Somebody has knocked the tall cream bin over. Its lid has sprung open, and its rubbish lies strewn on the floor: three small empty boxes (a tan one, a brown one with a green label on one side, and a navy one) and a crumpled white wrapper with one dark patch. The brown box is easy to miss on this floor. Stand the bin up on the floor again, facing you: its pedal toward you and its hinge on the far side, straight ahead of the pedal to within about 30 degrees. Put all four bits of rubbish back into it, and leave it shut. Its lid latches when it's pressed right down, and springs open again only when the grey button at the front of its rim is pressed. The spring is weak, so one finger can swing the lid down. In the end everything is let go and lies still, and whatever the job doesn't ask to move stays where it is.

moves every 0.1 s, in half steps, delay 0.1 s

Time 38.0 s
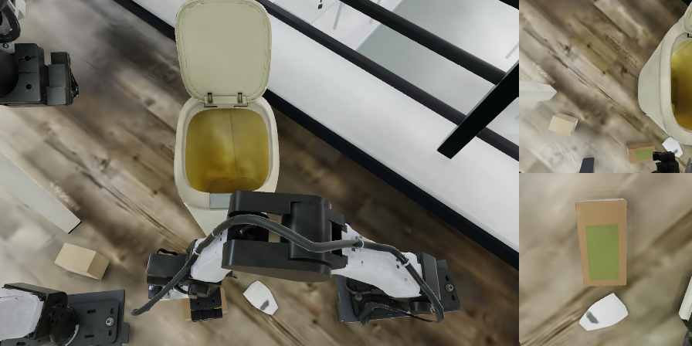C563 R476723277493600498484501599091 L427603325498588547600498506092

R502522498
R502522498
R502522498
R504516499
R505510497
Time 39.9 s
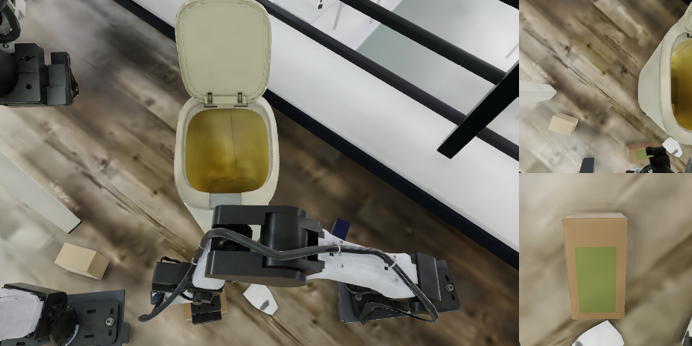C563 R474737277489599500480497598091 L427603325498588547600498506092

R519570495
R517580495498498500500
R513564496
R497548495
R482536497
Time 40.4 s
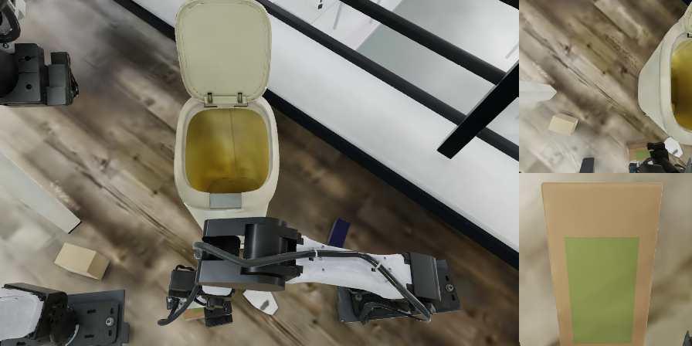C563 R479753277491600500479498598091 L427603325498588547600498506092

R480534497
R490532496
R494528497
R492522497
R490516496
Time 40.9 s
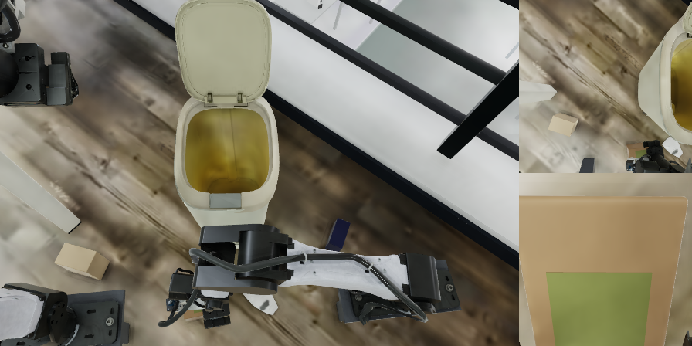C563 R478760277490599500479497598091 L427603325498588547600498506092

R490514496
R490514496
R492516497
R494512497
R496506497
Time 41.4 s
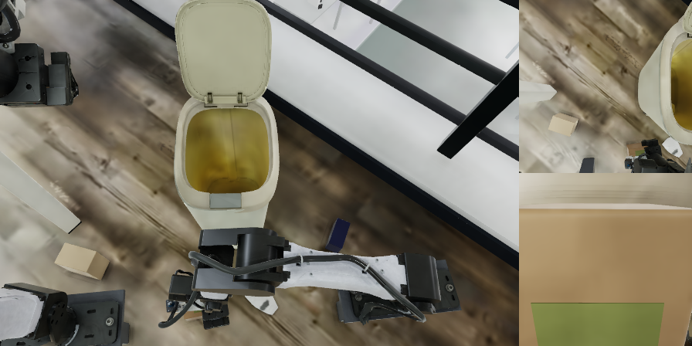C563 R477763277489599500479497598091 L427603325498588547600498506092

R494500497
R492498499
R492498499
R492498499
R494500497
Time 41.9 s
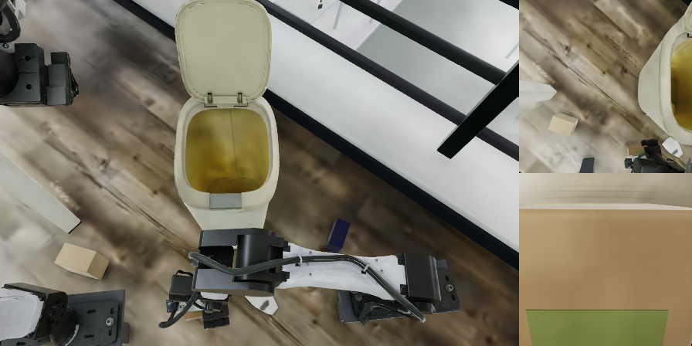C563 R477764277489599500479497598091 L427603325498588547600498506092

hold
hold
hold
hold
hold
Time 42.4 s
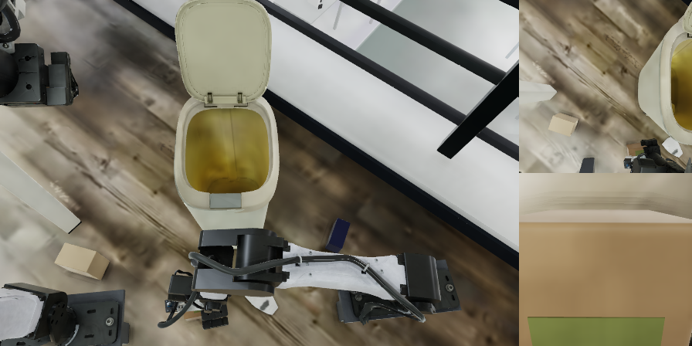C563 R476764277489599500479498598091 L427603325498588547600498506092

hold
hold
R502500500500500502460
R502500500500500502460
R504500501500500500473
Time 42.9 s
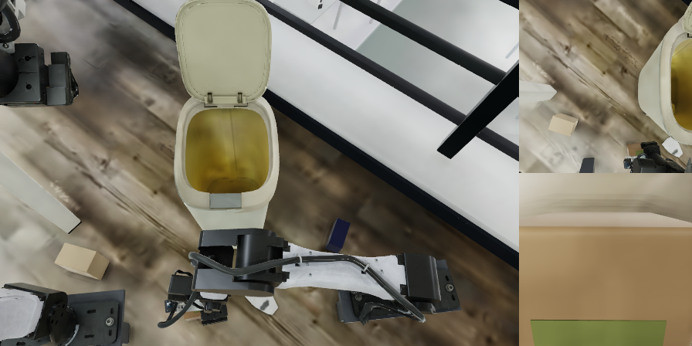C563 R475764276487599500479498598055 L427603325498588547600498506092

R508500499498500498489
R508500501500500498490
R508500501500500498490
R508500501500502498490
R506470501498504498490 L492518497498494500500
R504440503498508500490 L485538493494488499500
R493412503498512502490 L479552490492484499500
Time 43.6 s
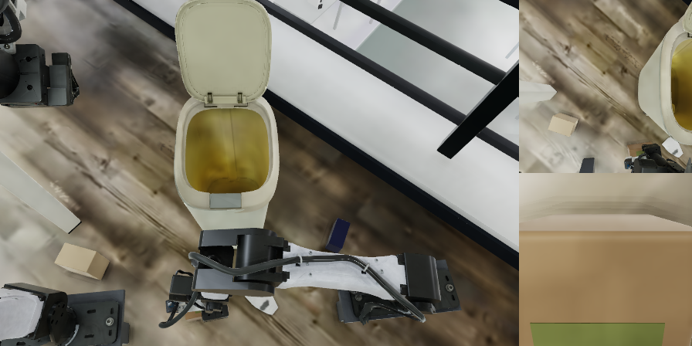C563 R480763276491600499479499598054 L427606325498589546600499507092

R462412506499510508490 L481538491494484497500
R440398508500516514490 L479534490496482497500
R446394509500520514490 L477538490498480498500
R458386509498524510490 L472548487496476497500
R460410509498520510490 L476536488496480497500
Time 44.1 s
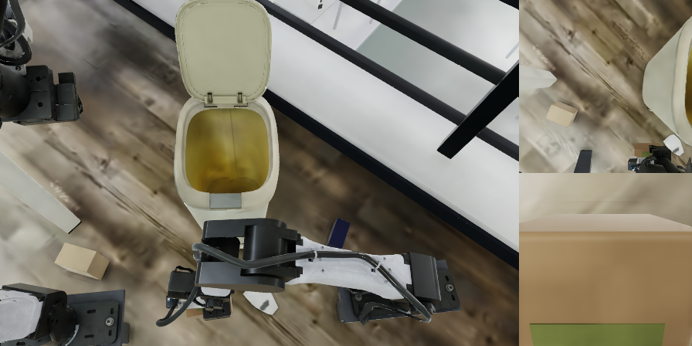C563 R479748276492600499487500599054 L424616324495591541599498516092

R458408511498522512490 L476536488496480497500
R465402512498524510490 L475540490498478498500
R467388515498528510490 L474550487496476499500
R459404515498524512490 L478538488498480500500
R457402517498526514490 L476538488498480500500
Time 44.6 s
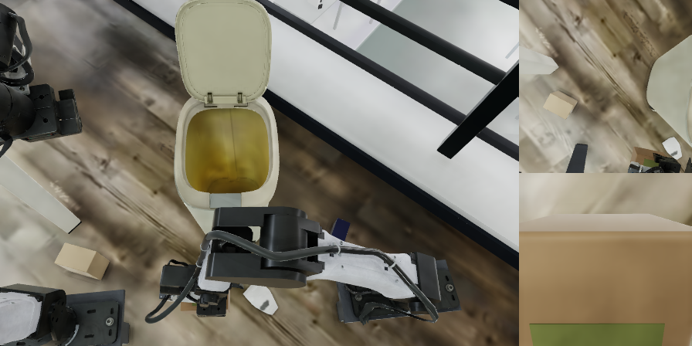C563 R476733276490600499499501600054 L421625322493593537597497526092

R466400519498528512490 L473540489498478500500
R470388519498530512490 L470550487496476499500
R464406518500524514490 L476538488498480500500
R464404518499524516490 L476538486498480502500
R474402520498524512490 L474540487500478502500
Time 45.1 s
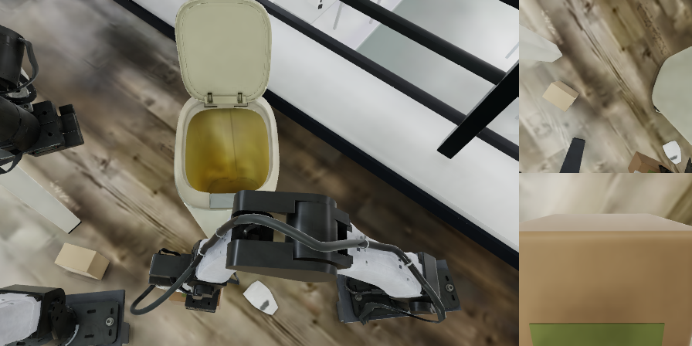C563 R474719278487599499512503599054 L418633321491594533594497535092

R476390522496528511490 L470550487498476502500
R468406521497522516490 L474538487498480502500
R468402521497524518490 L476536486498480500500
R476400520498524514490 L474540487498478500500
R478388523498528514490 L472550483496476499500
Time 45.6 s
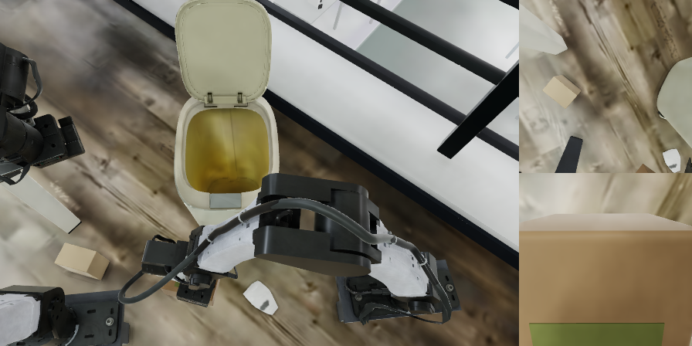C563 R473707279486599499523505597054 L415641319488594531590497544092

R472404522499522516490 L478538486496480501500
R468402523499524518490 L478540486498480502500
R471396526497526518490 L474546487498478502500
R466380531496530522490 L471556481494476501500
R458392529498524524490 L476540484496480501500
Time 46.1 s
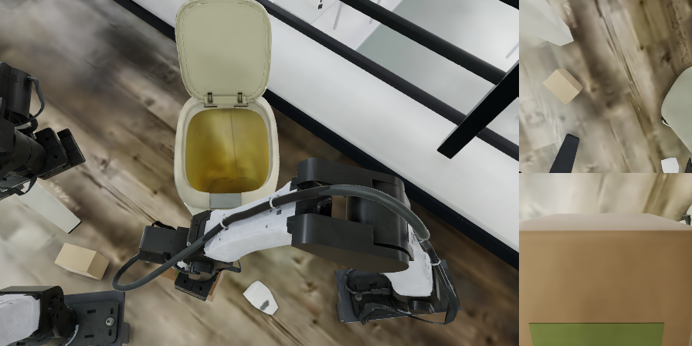C563 R474692282485599499538507592054 L411651317486595527584497554092

R458388531498524524490 L476544484496480501500
R466386533496528522490 L474550483496478501500
R467374537496532524490 L473560479492476501500
R464388534500526524490 L479546482492480501500
R467388539500528524490 L477550480492478501500
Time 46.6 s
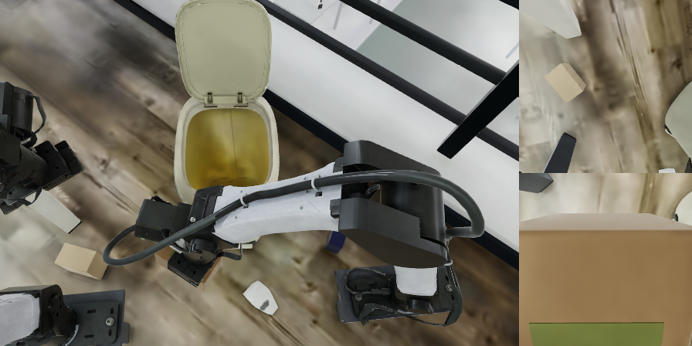C563 R473679286479598499549511586054 L408659316485596524579497561092

R476390545499532520490 L475554481494476501500
R481384552498536522490 L474562475492474501500
R479378561500542524490 L472570471492472501500
R487380567498544522490 L471574471492472501500
R488398561499540518490 L474562471492474501500
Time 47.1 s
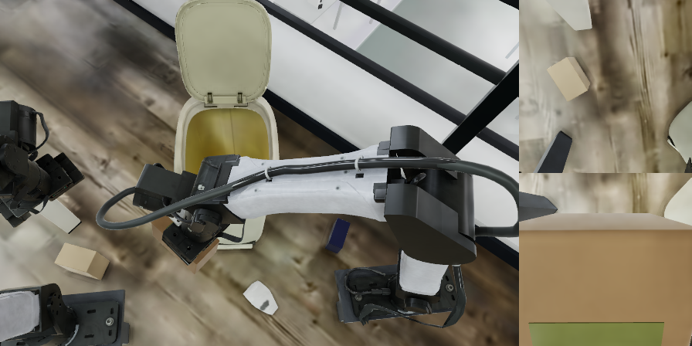C563 R473664294475597501567516573054 L404672314483596520569497572092

R493408568499542516490 L475566469490474500500
R499414575500546514490 L472574471492470501500
R497424564502538514490 L477562470492476501500
R500430571502540513490 L480564462490474500500
R507434576502542511490 L477568470494470501500
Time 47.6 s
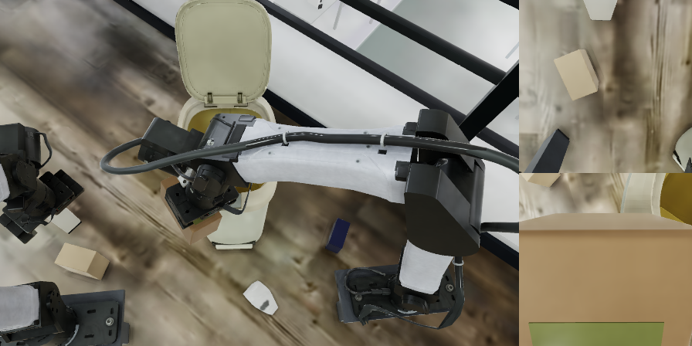C563 R475658304475597504581518556054 L400683311482597515560498580092

R502440569504536511490 L479558468492474501500
R507450576503540509490 L480564460490472498500
R513460581501542504490 L477568468494470499500
R508466572501536504490 L483560467492474499500
R509478579500538502490 L489562460490474498500
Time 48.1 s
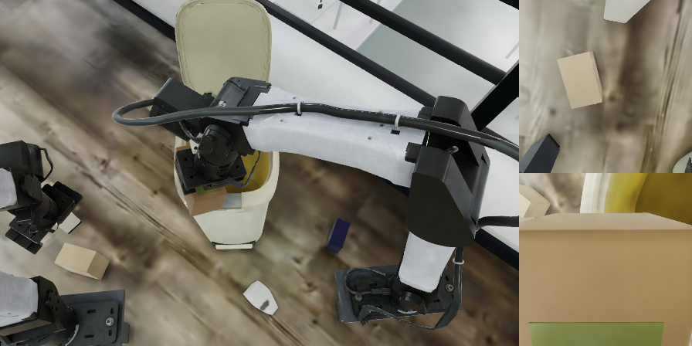C563 R478652316476597507592520535054 L397696308481597512547499588092

R513486579498538500490 L487560469496472499500
R513486579500536502490 L488558465494474499500
R510488573501528504490 L492550464492478499500
R506486562501522504490 L494540475494484499500
R503486555501516504490 L496534477494486499500
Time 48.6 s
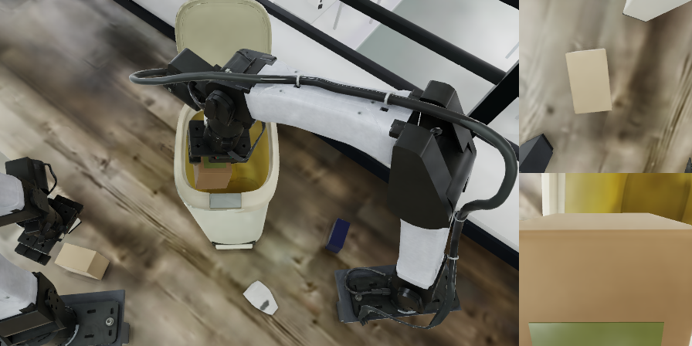C563 R482654329480598508597519514054 L395707306481598509535499594092

R502488549501514504490 L496528477496488499500
R501486543503512505490 L497524479496490499500
R500484538503510505490 L498520477494490499500
R498482536503508505490 L499518480494492499500
R498482534503508505490 L497518483496492499500
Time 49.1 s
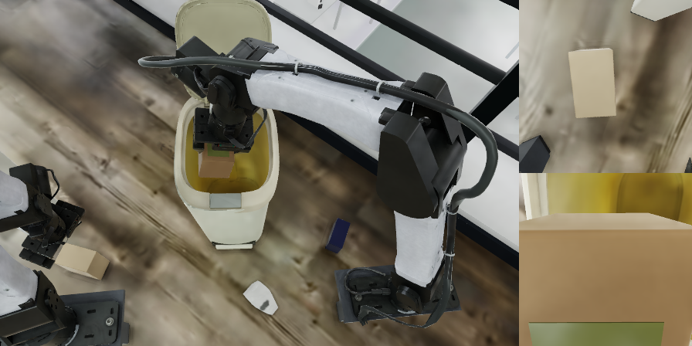C563 R483655335480598508598519508054 L394711305481598507532499595092

R498484534503508505490 L497518483498492502500
R498484534503508505490 L499518484496492499500
R499482528503508505490 L499512482496492499500
R498480522503506505490 L499508482496492499500
R497478518503504505490 L498506486498494502500
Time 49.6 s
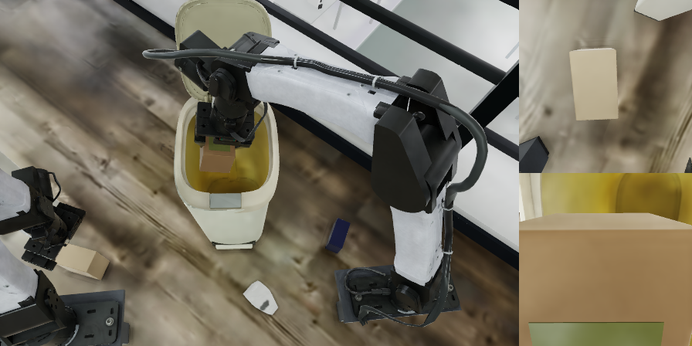C563 R483656338480598507598519505054 L394713304481598507531499595092

R495478517506504503490 L498506486496494501500
R495478519506504503490 L501506484496494499500
R495480519505504505490 L498504486496496499500
R497484516504504503490 L498502487
R500492510 L499502494
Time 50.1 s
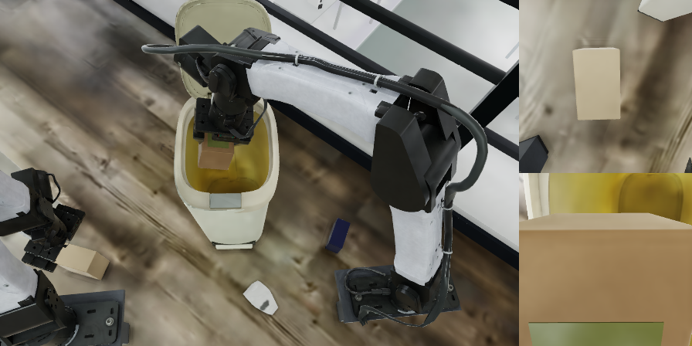C563 R483654339479597508598520505054 L394714303482598506529499596092

R499494506 L501502496
hold
hold
hold
R504532503 L500510500
R505560505501500496490 L500520498
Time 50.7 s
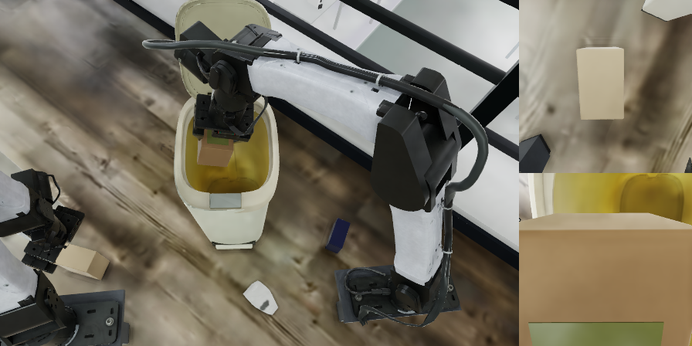C563 R482653340478597509598522504054 L394714303481598505528500596092

R510590502499500494490 L500528500
R517582493496500489490 L500520500
R520584491496500489490 L500520502500498502500
R515584494497500491490 L497524508
R517598495497500491490 L497528508
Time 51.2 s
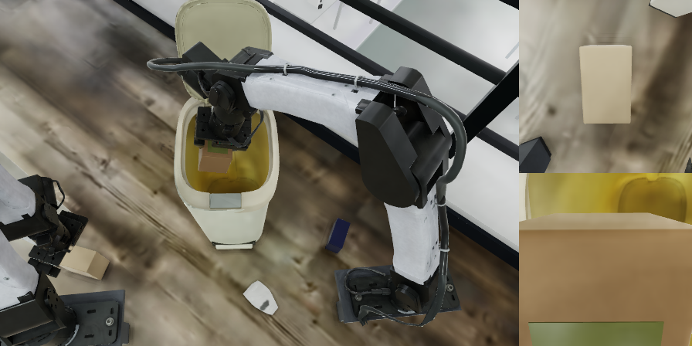C563 R481666342479597511598521504054 L394720301481598503528502596092

R520582489496500489490 L496520511
R522582490496500489490 L495518517
R517582495497500491490 L495522519506502501500
R517598493497500491490 L497528518
R524582488495500491490 L498522514
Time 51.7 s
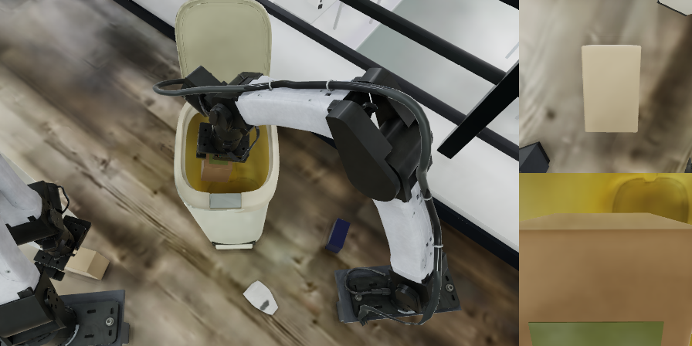C563 R482680343481598511598519503054 L394725300481598503527502596092

R524582488496498489490 L498522514
R519580493497500491490 L495524517
R519596493497500491490 L495530515
R525580486495498491490 L496520513
R527580486496498489490 L496522513
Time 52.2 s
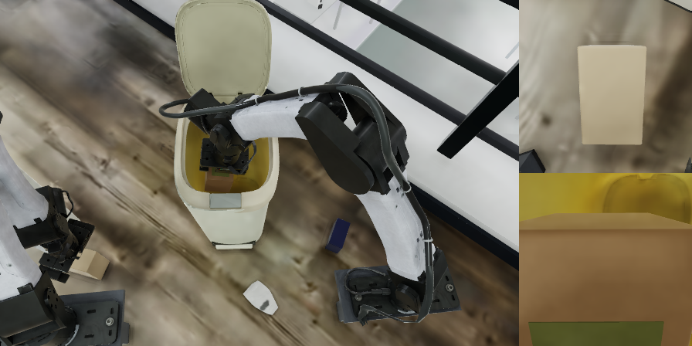C563 R483698343485598510599515502054 L394731300481598503527502596092

R522580492497498491490 L493524517504500501500
R519594493497498491490 L493530515
R522576490497498491490 L494522513
R522572492497498491490 L494522513
R515572496499498494490 L491524517
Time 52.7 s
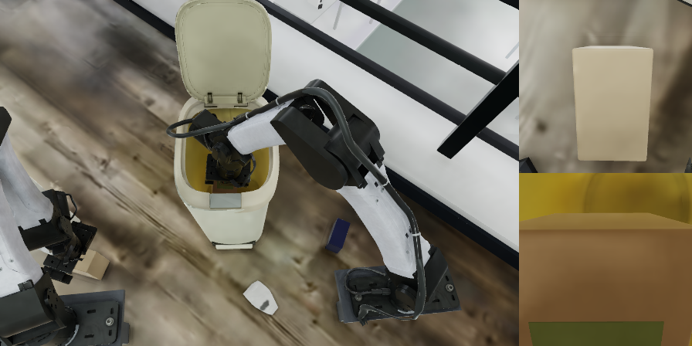C563 R485712343488599509599512501054 L394736301481598504527502596092

R515588496499498494490 L492530513
R513570496499498494490 L494522511
R508564501 L492522513
R500562510504498499490 L491526517
R500576510505498497490 L489530516
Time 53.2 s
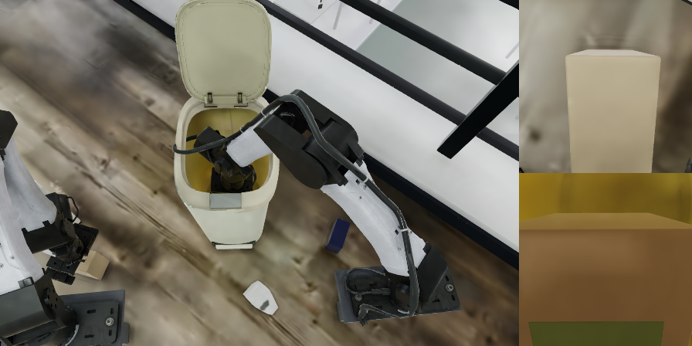C563 R486727343491599508600509501054 L393741301481598504525501597092

R510562502501498494490 L494522513
R510566500501496494490 L492522513
R503568507 L491526517504504501500
R503576509502496498490 L489530514504504501500
R510562500 L492522513504506501500
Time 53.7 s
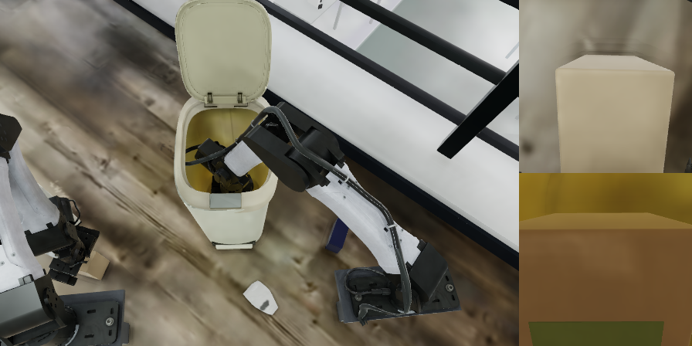C563 R487742343493599508600507500054 L392746301481598504525501597092

R510554500501498496490 L492518513504506501500
R501544504503496496490 L493516515504506501500
R499540508 L493516515
R504536503 L493514515
R506532499 L493512515
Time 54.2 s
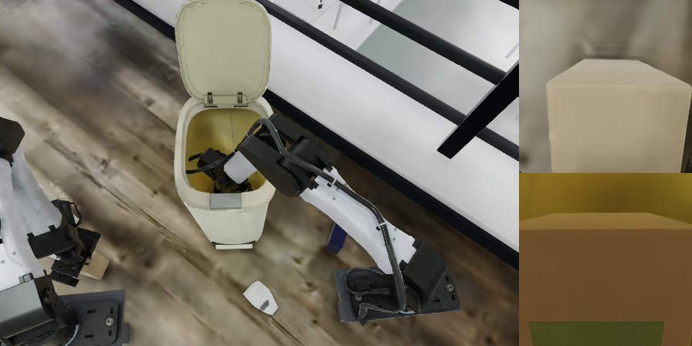C563 R488752344496600507600504500054 L391750301480598504525501597092

R504526499 L493510515
R504522501 L495510515
R502520500500496498490 L496510513
R504520503 L495510515
R506522501 L495508515
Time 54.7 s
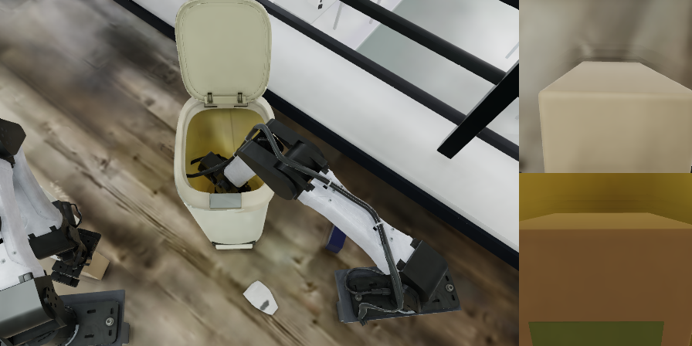C563 R487756344495600508600505500054 L391751301480598504525501597092

R509518495 L495506515
R511512494 L496504513
R509508493 L496504513
R507504495 L496504513
R509504495 L496502510
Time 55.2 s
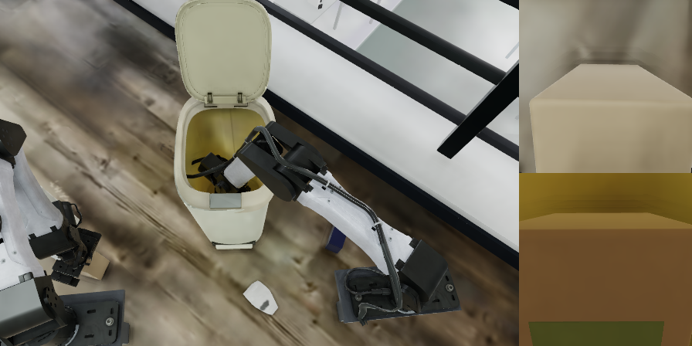C563 R487758344495600508600505500054 L390752302480598505526501597092

R509504495 L499502506
R509504495
R507504495 L504500503
R507504495
R507504495
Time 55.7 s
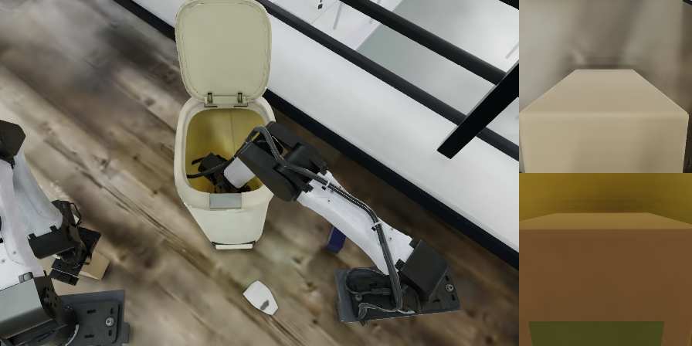C563 R488758345496600508600504502054 L390752303480598505527500596092

R505504495
R505504495
R505504495
R505502497
R503502496
R503502496
R503502496
R503500496
hold
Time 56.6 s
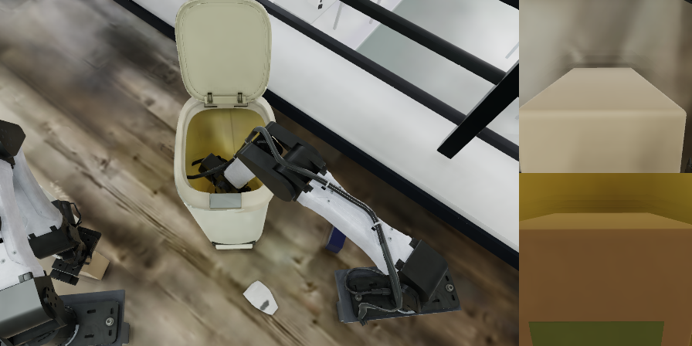C563 R488759344496600507600504502054 L390752303480598506527500596092

hold
hold
hold
R498498502502500500524 L500500500498500500460
R498498502502500500524 L500500500498500500460
R498498502500502500515 L498500500500498500470
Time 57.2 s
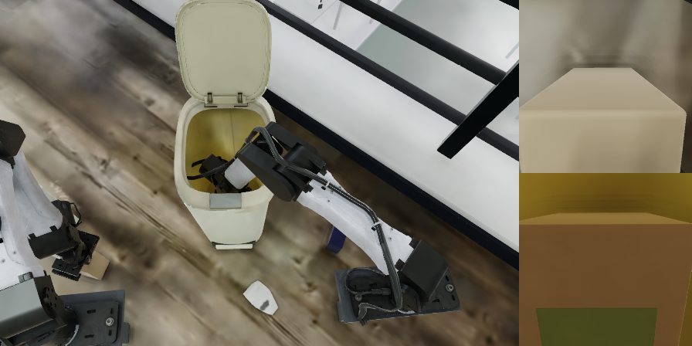C563 R489759344497600507600503502076 L390752303480598506527500596054

R496498501 L498500502500498500487
R496498501 L500500500500500500491
R495498503 L500500502500500500491
R496498501 L500500502500500500491
R494480501 L502464502498504502490
R492462501502500502500 L505430505497508504490
R490430500503500505500 L507400517499516508490
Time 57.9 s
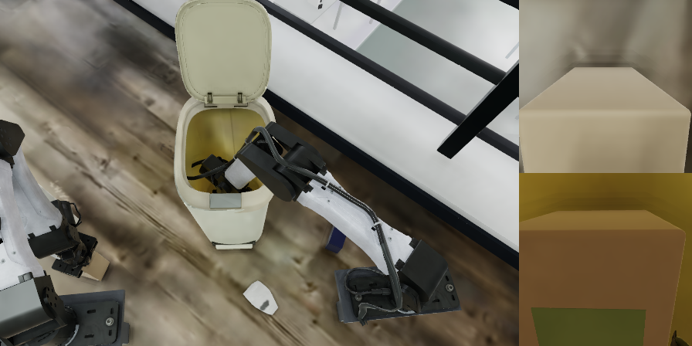C563 R490759342498600506600502501077 L391749300482598502527503596051

R481394507505500509500 L508392536502524513490
R464360520508500514500 L512394539502530513490
R455346525509500516500 L515396533500532512490
R460346518508498515500 L517398531500532510490
R468354507504498515500 L518398536503532509490
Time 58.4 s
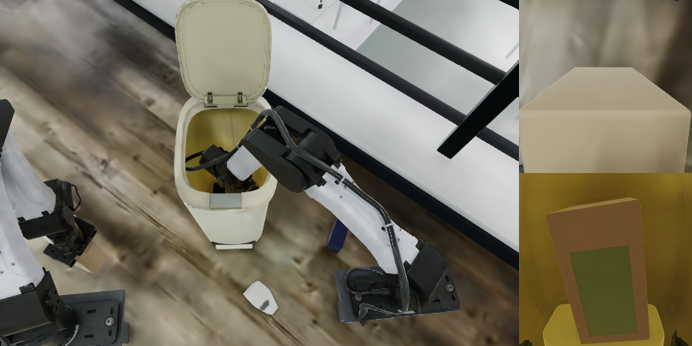C563 R490741342497600508600503501077 L396729305481598502541506591051

R474358500502498514500 L520398540505532505490
R472358499502498514500 L524398541506532503490
R472356499504498515500 L528400539506532499490
R470356499504498515500 L531402542509532495490
R472356497504498515500 L534402550513532494490
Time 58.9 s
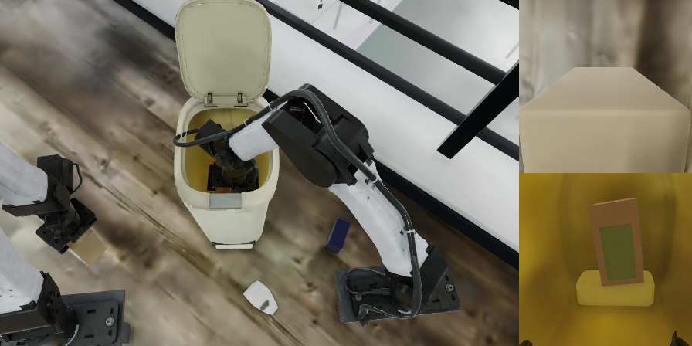C563 R489716342493599508600507501077 L402709307482598502557508582051

R472358495503498517500 L539400557515532492490
R473358493503496517500 L541400560517532493490
R475358492503496517500 L543400558515532492490
R481350493506498515500 L545398554515532492490
R482336499508500515500 L547398555515532492490
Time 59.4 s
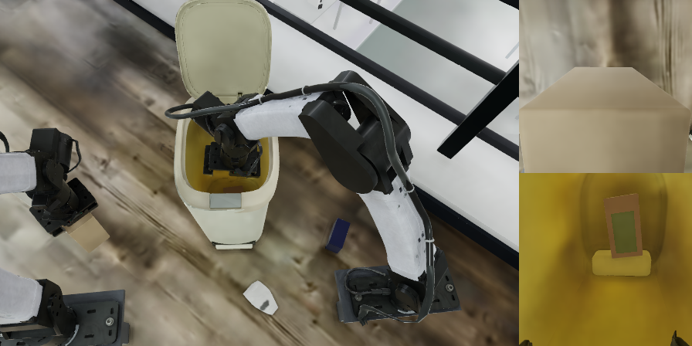C563 R489693341491599507600509501077 L409690311488599506571504571051

R501332504513504516500 L552398553517532493490
R521334506517508519500 L554398554515532494490
R544366501515510517500 L551410547515528494490
R565406497512512512500 L547420547515526494490
R580440493507514505500 L542428538513524496490
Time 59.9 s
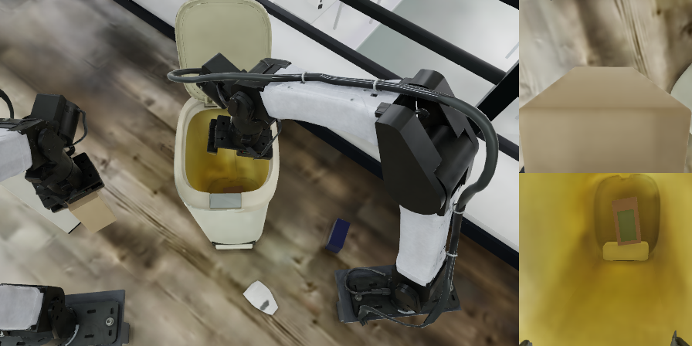C563 R495664339484598514599516498077 L419671317493599510582500557051

R560462492506510503500 L533444532511518496490
R560470492505508505500 L535444532513518496490
R570478492505510507500 L539442531511520498490
R582482494505512509500 L547434534511522496490
R557480498507506509500 L537444533513518496490
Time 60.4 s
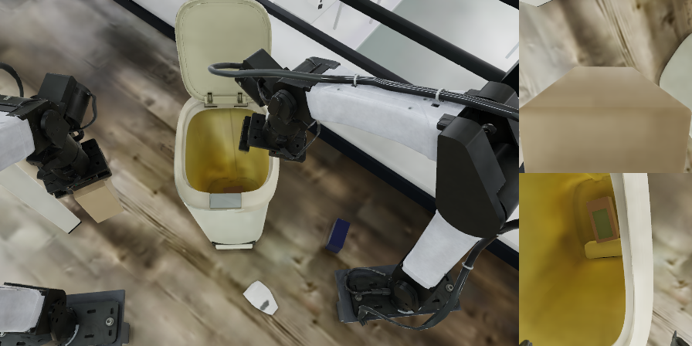C563 R512661337486598515598515487077 L425662320495599512588499548051

R552490493505502509500 L539450531511518496490
R557504489505502509500 L546450528507518497490
R571514488503504507500 L555444534509520495490
R550506490503502507500 L544458530507516497490
R546512492503500505500 L545464524505516497490
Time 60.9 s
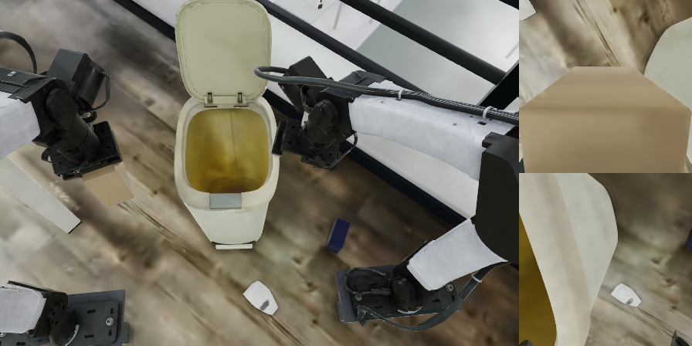C563 R524664335487598516597516481077 L432654323497599515592496540051

R548522490505502505500 L549464525503516496490
R561532486504504503500 L560458530505518497490
R544522489 L548464526505514497490
R540526491504500503500 L551468525505514497490
R542536491504500503500 L554470526505514497490
